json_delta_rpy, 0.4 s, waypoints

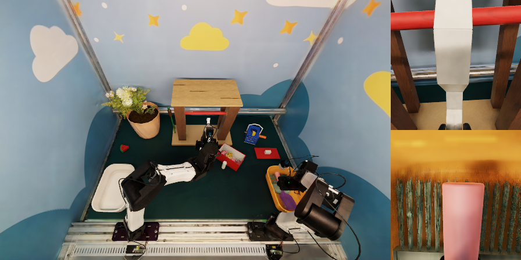R 223 -433 28, 31 3 -95, 2 -100 -3, 21. L 404 -14 240, 100 -3 -6, -3 -100 -6, 12. Camera -105 57 884, 64 -2 -77, 0 -100 2

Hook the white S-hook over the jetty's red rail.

{"right": {"position": {"x": 5.9, "y": -7.3, "z": 1.9}, "rotation": {"roll": -1.4, "pitch": -1.6, "yaw": -0.5}, "grip": 0.06}, "left": {"position": {"x": 0.9, "y": 3.3, "z": 23.4}, "rotation": {"roll": -3.0, "pitch": -3.0, "yaw": 1.7}, "grip": 0.00}}
